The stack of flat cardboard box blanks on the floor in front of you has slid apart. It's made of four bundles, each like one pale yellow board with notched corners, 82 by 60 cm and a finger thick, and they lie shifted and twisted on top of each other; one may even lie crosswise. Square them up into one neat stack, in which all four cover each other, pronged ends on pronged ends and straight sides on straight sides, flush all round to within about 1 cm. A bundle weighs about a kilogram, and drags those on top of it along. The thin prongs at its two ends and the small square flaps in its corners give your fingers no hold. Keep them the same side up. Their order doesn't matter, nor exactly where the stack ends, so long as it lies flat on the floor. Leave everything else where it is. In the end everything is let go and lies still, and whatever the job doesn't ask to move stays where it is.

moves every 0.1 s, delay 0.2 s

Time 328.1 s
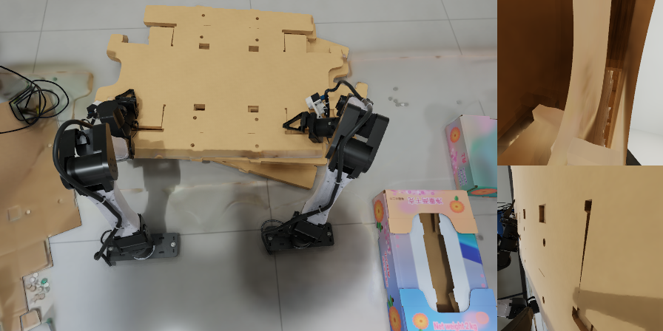C569 R539733371415550517552585505077 L413732399499535594504407535045

R496502496 L499423513520501498490
R498501498 L499425513520501497490
L498426513520501497490
L498426513520501497490
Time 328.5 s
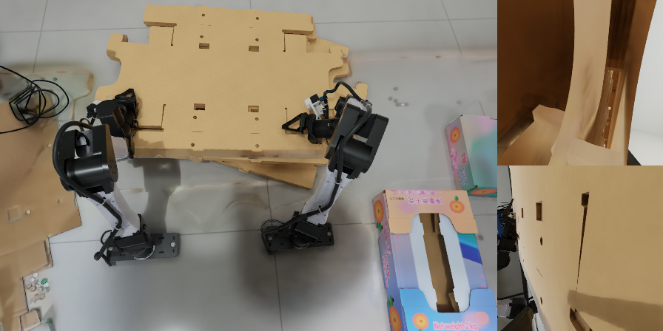C569 R538733370415550517551586504077 L413731399499536593505407536045

L498426514520501497490
L498428513520501497490
R499501500 L498425513520501498490
L498431512518500498490
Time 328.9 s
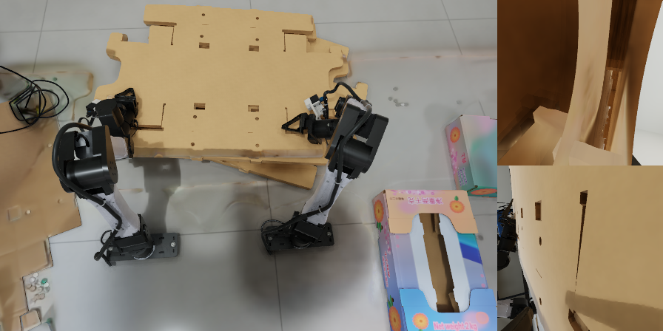C569 R538733370415550517551586504077 L413729399500535594505406535044

L498443509515499498490
L498460506511498497482
L497471503508498497491
L497477502506497497491
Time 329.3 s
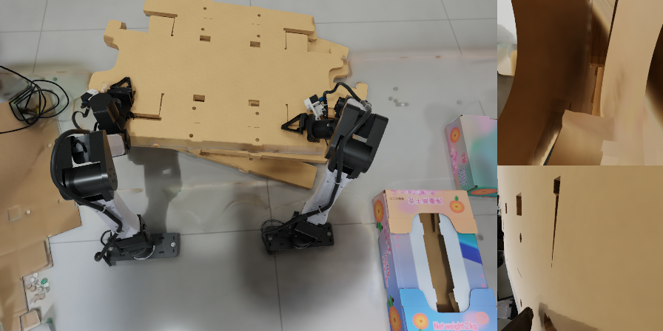C569 R538734370415549517551586504077 L413719402502526597506404526042

L497481501505497496491
L497486500504497496490
L497489500503497496490
L497491499502497496490
L497494499501497496490
L497497498500497495490
L497499498500497495490
L497498498500497496490
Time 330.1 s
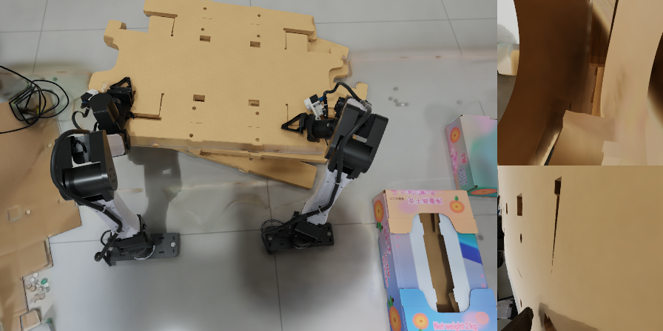C569 R538733371415549517551586504077 L413719402502526596506404526042

L497498498500497496490
L497497498500497496490
L497497498500497496490
L497497498500497496490
L497497498500497496490
L498497498500497496490
L498497498501497496490
R501502499 L498498499501498496490
R501502499 L498499499500498496490
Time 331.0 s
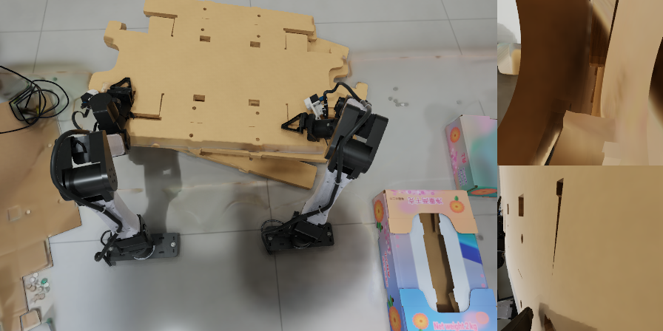C569 R537733371415549518550586505077 L413719402502527596505404526042

R501502499 L498499499500498496490
R500498502 L498499499500498496490
R500494506499501499500 L498499499500498496490
R497494506 L498499499500498496490
R494494506 L498499499500498496490
R491494505 L498500499500498496490
R489495503 L498501499500498496490
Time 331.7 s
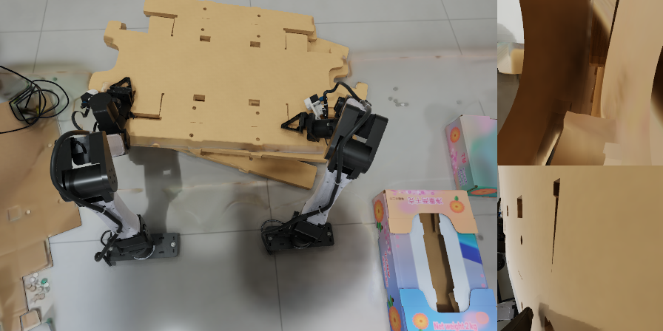C569 R537733371415549517550586503077 L413718402503527596505404526042

R492496501 L498502499500498496490
R495496500 L498502499500498496490
R497497500500500501491 L498502499500498496490
R498496500500500501491 L498502499500498496490
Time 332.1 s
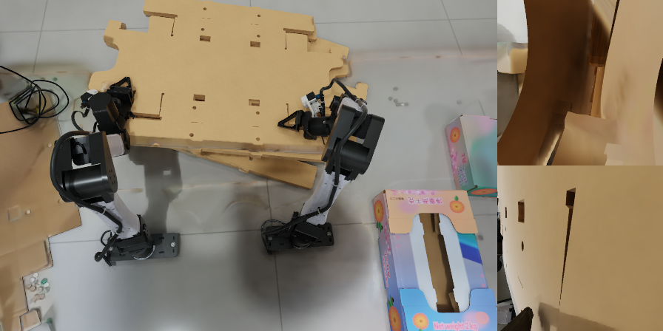C569 R535732372415550518552586504077 L413718402503526596505404526042

R499498500500500500482 L498502499500498496490
R500499500500500500482 L498502500500498496490
R501501500500500499482 L498502500500498496490
R501501500500500499491 L498502500500498496490
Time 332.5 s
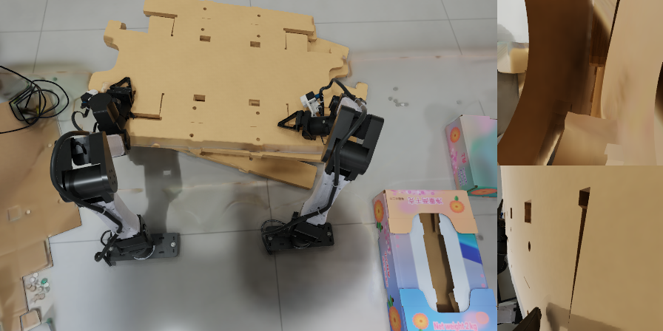C569 R534731372414549518550587503063 L413718401503526596505404526042

R501501500500500499491 L498502500500498496490
R501502501501500499491 L500517498497498495490
R500502501 L502532497495498494490
R500502502 L503536497494498494490
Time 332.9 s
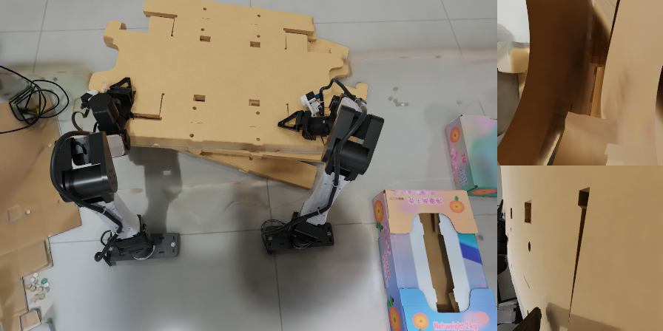C569 R534731372414549518550587503063 L413718401503526597505404526042

R500502503501500500490 L504548496491499493490
R500500503 L506554496489499493490
R500500504 L508560495487500493490
R500500503 L510553495487501494490
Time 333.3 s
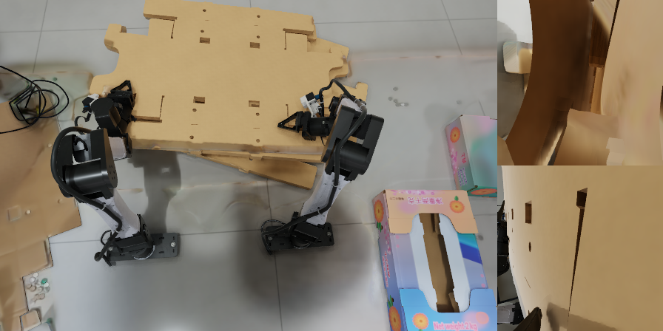C569 R534732372415549518551586503062 L413722400501525597502403525042

R500500503503500502490 L512552494487502494490
R501500504504500502490 L514553493487503494490
R501499504504499502490 L514556492486503494490
R501499504504499501490 L515554491486504495490
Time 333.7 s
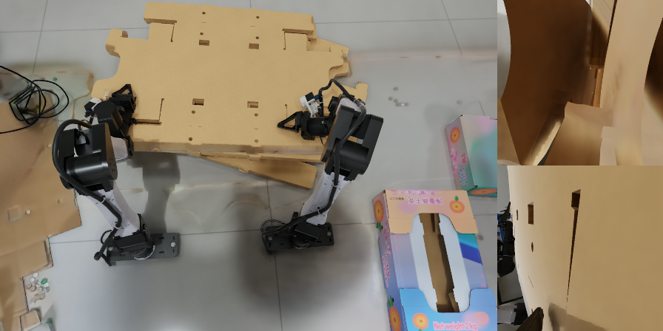C569 R534732372415549518550586501059 L412727401499526597500403526042

R501500504504499501490 L516552491486505495490
R501499504504499501490 L517553490486505495490
R501499504505499501490 L518554490485505495490
R501498504505499501490 L519554489485506495490
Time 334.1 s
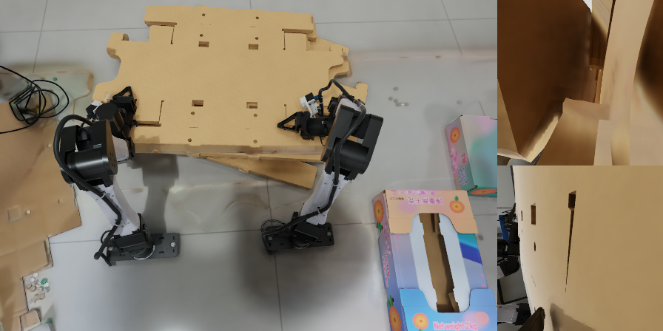C569 R533733372414549518549587501057 L411730401498527596498404527042

R501497504505499500490 L519554488485506495490
R500497504505499500490 L518554488485506495490
R500497504504499500490 L518552488485506495490
R501497503504499500490 L519550488485506495490
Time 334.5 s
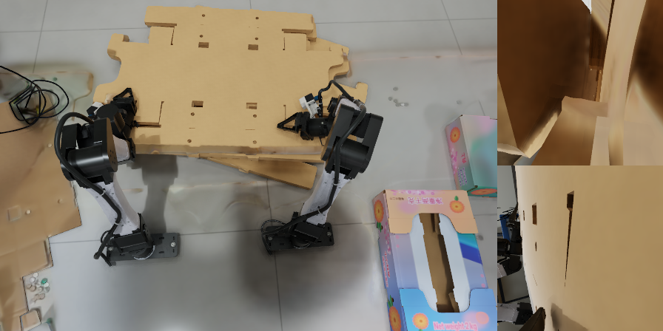C569 R533733372414548518549587501056 L411732401497527596497404527042

R501497503504499500490 L519550488485506495490
R500497503504499500490 L519550488485506495490
R500497503504499500490 L519550488485506495490
R500496503504499500490 L518548488485506495490
R501497503504499500490 L518547488485506495490
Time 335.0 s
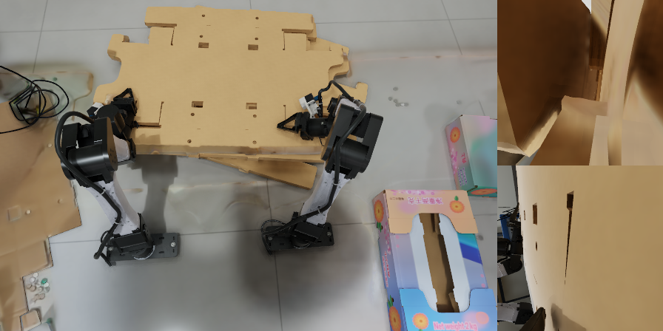C569 R533733372414548518549587501055 L411732401497527596497404527042

R501497503503499500490 L516543488487506496490
R500497503 L517536489488507497490
R500496503 L517532490490508497490
R500496503 L516526491491508498490
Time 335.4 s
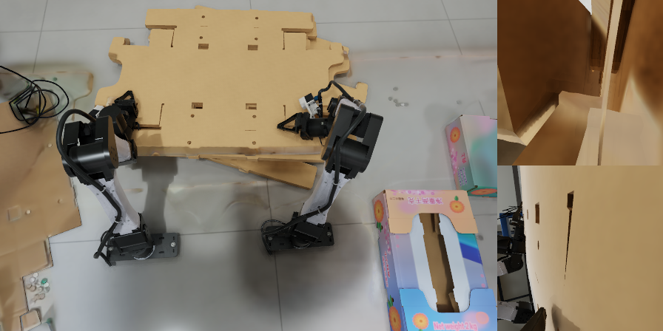C569 R533734372414548517549587503054 L411736401495530595495405530043

R500495503 L515519492494508500490
R500495503 L515515493495508501490
R500495503 L514514493495508501490
R500495503499502501490 L512512490495509502490
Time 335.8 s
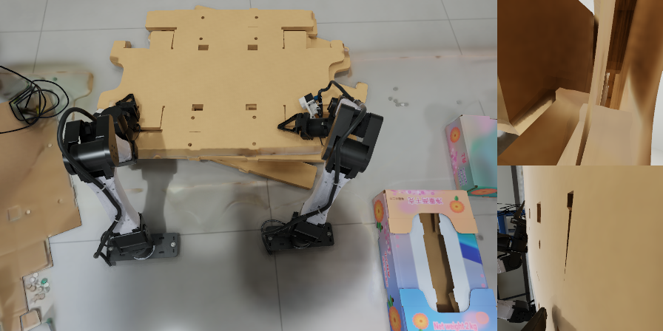C569 R534734372414549517550587504054 L411739400495534594492406533043

R500495502498502500490 L509510487495510504490
R500495501497503499490 L507508484496510506490
R501495500497503498490 L505506481496511508490
R501495500497503498490 L505504483496510508490
R501495500497503499490 L506501486498510509490
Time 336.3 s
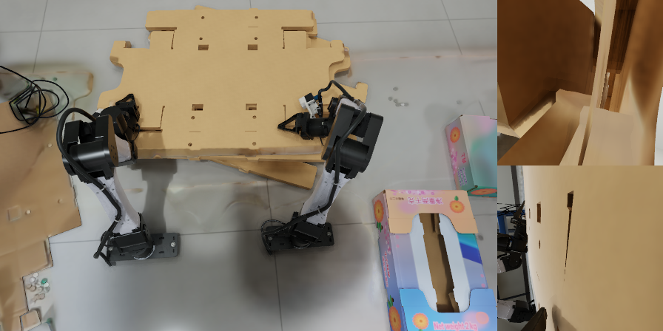C569 R534734372414549517550587504054 L411739400496534594492406533044

R500496500497503498490 L507500488499509509490
R500496500497502498490 L506498489500509509490
R500496500497502498490 L505497490500508509490
R500496500497502498490 L504496491500508509490
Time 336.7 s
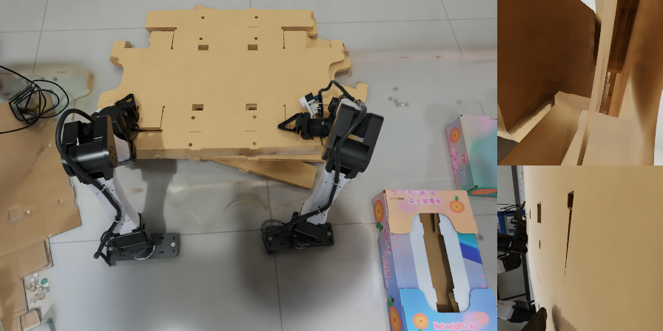C569 R534734372414548518550587505053 L411739400498535594492406534044

R500496500497502498490 L504495491501507509490
R500496500497502498490 L503494491501507509490
R500497500497502498490 L503494491501507509490
R500497500497502498490 L503493492501507509490
R500497500497502498490 L503492492502506509490
R500497500497502498490 L503491493502506509490
R501500496495502497490 L510488494503509509490
R501503492493501496490 L516485496504512508490
R502507488491501495490 L522482497505515508490
R503510484489501494490 L529479499507517507490
R504513480487500493490 L535476500508520507490
R504517476485500491490 L541474501509523506490
R505520473483499490490 L548472502509525506490
R505523469481499489490 L554469503510528505490
R505523468481500489490 L554470505510529505490
R504522467482501490490 L555470507510529505490
R503522466482502490490 L556470509510530505490
R503522464482503491490 L557469511511531505490
R503520464481504491490 L559469514511532505490
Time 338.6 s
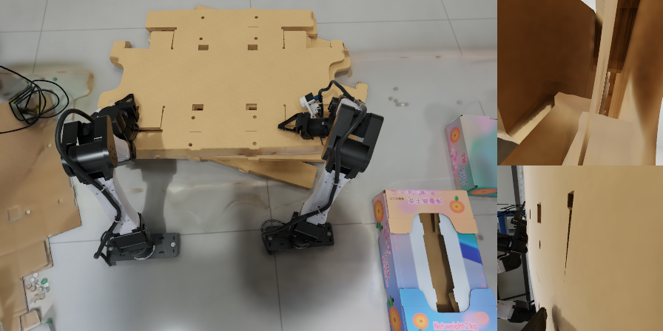C569 R534734372414548518550587505053 L411739400499535594492406534044

R503519463481505491490 L561470515511533504490
R503519463482506492490 L563471518511534504490
R502519462482507492490 L565472520511534504490
R502519462481508493490 L566471521511535504490
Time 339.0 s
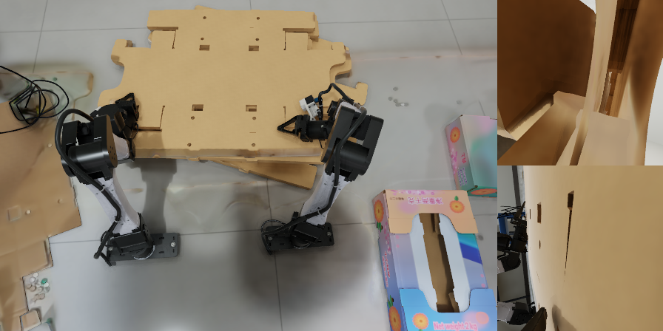C569 R533734370415548520550587504053 L411739401500536593493407536044

R502518465481506493490 L564470518512533504490
R502518465481507494490 L565470518512533504490
R500519465482508494490 L566470519512533504490
R500518466481507494490 L565470518512532504490
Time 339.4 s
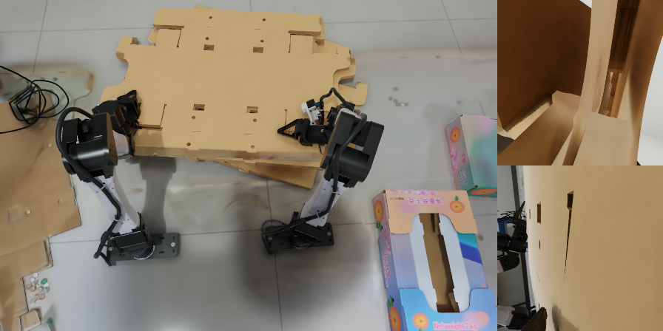C569 R533734368416549523550586502053 L413740404505536593494407537044

R500517466481507495490 L566469518512532503490
R500500500500500500490 L500500500500500500490
R500500500 L500500500500500500490
L503499498
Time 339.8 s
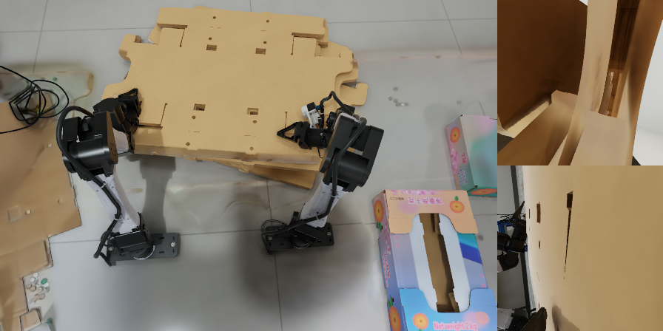C569 R533734366417549526551586500053 L414740406508537593496407537044

R500501498 L502499498
R500501498 L502499498
R499503494497500499490 L509494497502504501490
R499506490494500499490 L516490497504508501490
R499508486492500498490 L523486497506511501490
R499510483490500497490 L529483496507514502490
R499512480488500496490 L536480495508517502490
R498514477486500496490 L542476496510520502490
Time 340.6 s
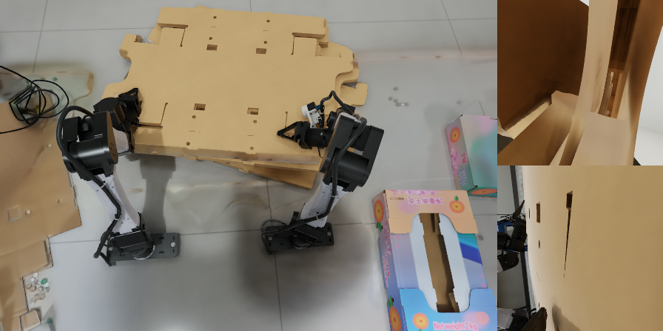C569 R533734366417549525551586500053 L414740406508537593495407537044

R498516474484501495490 L548471496511523503490
R499518472482501494490 L554468496512526503490
R498518471482502494490 L555467498513527503490
R498518471482503495490 L557466500513527504490
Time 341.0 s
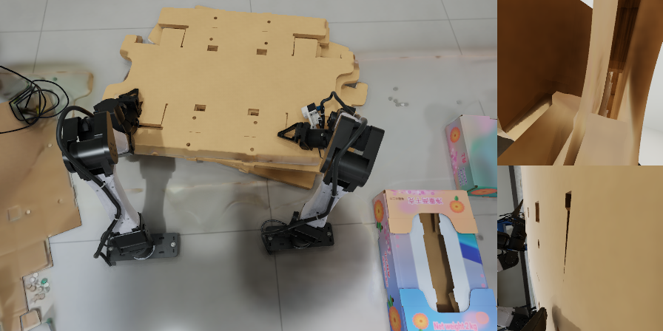C569 R533734365417550525551586499053 L414740405509536593495407537044

R498518470482503495490 L558467502512528503490
R497518469482504495490 L559466504513528503490
R497518468482505495490 L560466506513529503490
R497517468482506495490 L562466509513530503490
